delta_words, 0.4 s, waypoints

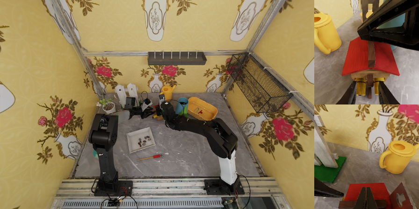R 14 648 546, -31 32 89, 95 0 32, 0. L -44 703 526, 85 41 32, 34 2 -94, 32. Camera 802, -1 77 64, 100 1 0

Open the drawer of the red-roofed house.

R right 3 down 29 near 7 tipnear 4 ccw 1 tipright 4 L right 9 down 14 away 1 tipnear 1 close 1
